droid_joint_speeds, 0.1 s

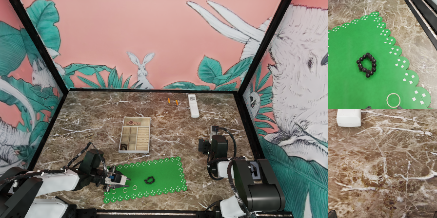R joints 3 86 19 34 8 0, 356 -312 57, 83 -10 -55, -7 -99 8, 91. L joints -28 77 12 10 56 63, 138 90 55, -5 -89 -46, -97 15 -19, 24. Camera -111 -60 884, 63 -1 -78, 1 -100 2

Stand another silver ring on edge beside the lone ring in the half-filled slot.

[0.00, 0.00, 0.00, 0.00, 0.00, 0.00, 0.00, -0.03, 0.08, 0.05, -0.02, 0.01, 0.03, 0.74]
